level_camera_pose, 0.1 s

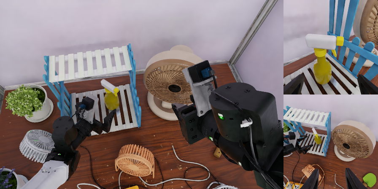R 102 397 208, -35 59 73, 90 0 43, 45. L -134 657 329, 49 20 85, 87 -2 -50, 90. Camera 807, 1 86 50, 100 -1 0
R526599302465559573590500543045 L467664332549520585587498450090

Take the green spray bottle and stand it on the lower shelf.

L467666327551533579585493448090
